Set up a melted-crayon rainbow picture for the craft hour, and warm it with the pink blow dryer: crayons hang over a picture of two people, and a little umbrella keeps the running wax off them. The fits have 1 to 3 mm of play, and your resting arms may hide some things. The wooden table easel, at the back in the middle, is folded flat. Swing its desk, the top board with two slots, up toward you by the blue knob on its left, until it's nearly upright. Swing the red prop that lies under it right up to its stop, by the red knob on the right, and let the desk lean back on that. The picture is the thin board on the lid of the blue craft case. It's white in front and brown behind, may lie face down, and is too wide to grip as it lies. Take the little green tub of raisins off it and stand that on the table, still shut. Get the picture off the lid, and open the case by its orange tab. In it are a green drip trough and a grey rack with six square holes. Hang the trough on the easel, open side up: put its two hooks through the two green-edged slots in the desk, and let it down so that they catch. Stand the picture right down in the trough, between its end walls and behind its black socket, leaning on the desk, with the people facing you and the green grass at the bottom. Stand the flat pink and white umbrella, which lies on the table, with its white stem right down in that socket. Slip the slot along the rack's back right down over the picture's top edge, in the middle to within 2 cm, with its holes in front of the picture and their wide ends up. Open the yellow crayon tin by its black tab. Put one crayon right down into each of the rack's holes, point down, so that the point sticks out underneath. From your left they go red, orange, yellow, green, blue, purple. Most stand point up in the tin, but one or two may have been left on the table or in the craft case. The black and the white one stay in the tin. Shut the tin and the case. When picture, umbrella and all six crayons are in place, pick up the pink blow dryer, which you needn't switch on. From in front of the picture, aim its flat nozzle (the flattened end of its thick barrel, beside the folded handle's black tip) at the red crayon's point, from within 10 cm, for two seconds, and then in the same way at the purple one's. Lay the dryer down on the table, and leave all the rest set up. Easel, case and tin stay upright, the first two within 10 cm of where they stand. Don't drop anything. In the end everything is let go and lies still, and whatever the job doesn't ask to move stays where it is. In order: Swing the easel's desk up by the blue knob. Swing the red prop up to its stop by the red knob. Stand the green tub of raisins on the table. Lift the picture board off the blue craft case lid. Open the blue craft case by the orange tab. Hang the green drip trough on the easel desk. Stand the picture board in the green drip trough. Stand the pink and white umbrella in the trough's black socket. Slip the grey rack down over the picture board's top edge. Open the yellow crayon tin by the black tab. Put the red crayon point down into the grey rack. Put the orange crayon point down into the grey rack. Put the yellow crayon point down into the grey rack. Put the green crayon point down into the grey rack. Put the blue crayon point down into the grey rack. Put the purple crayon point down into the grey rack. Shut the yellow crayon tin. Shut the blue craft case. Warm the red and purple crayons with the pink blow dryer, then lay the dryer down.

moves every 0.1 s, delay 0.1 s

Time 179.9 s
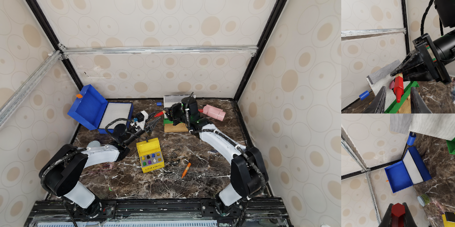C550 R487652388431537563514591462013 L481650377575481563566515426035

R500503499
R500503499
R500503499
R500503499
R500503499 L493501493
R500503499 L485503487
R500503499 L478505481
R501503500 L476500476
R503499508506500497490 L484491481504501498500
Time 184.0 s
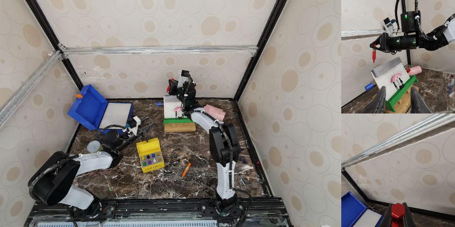C550 R494639431453499588581540543013 L473651370575480563566516427035

R503512506
R503511505
R503507503
R502502501
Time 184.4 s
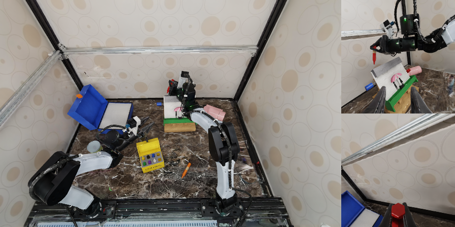C550 R494642432454500589582539542013 L473651370575480563566516427035

hold
hold
hold
hold
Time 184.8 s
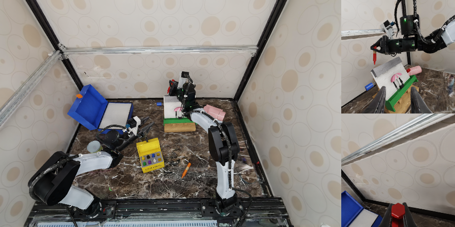C550 R495642433455500589582539542013 L473651370575481564566516427035

hold
R497504499
R494509498
R493513498
R492516499
R491516500
R489515499
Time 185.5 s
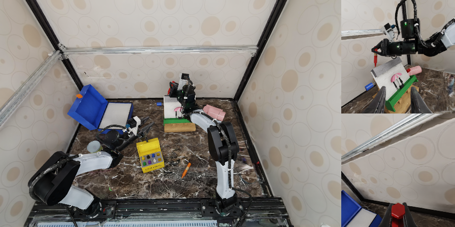C550 R495646433456500590583539541013 L473651370575481564566516427035

R490509498
R492504498
R494501498
R494501498
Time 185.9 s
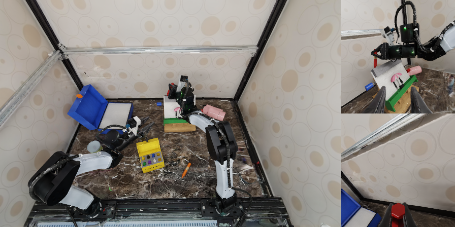C550 R494649433456500590583539541013 L473651370575481564566516427035

R493505498
R491507498
R491510498
R491511498
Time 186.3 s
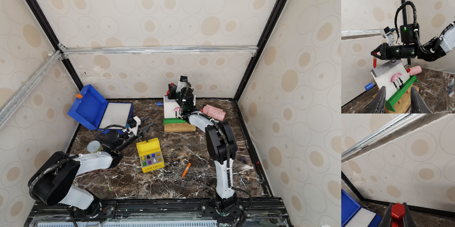C550 R493649433455499590582539541013 L473651370575481564566516427035

R494512497
R496514496
R496516495
R496518495497499499490
